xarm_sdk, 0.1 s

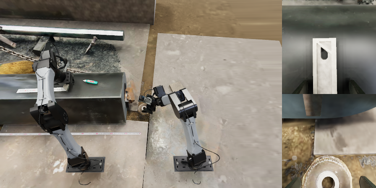R 399 -33 27, 12 70 -70, 99 -14 4, 83. L 433 416 303, 29 0 -96, 0 -100 0, 59. Camera -114 -36 1091, 50 2 -87, 0 -100 -3
right.set_servo_cartesian([399.1, -33.4, 27.4, 176.9, -45.5, 84.4])
right.set_gripper_position(769)
left.set_servo_cartesian([432.7, 415.5, 302.5, -179.9, -17.0, -0.2])
left.set_gripper_position(540)

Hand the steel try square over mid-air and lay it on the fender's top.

right.set_servo_cartesian([399.1, -33.4, 27.5, 176.8, -45.5, 84.5])
right.set_gripper_position(772)
left.set_servo_cartesian([417.8, 412.3, 339.8, -178.4, -21.3, -0.7])
left.set_gripper_position(549)
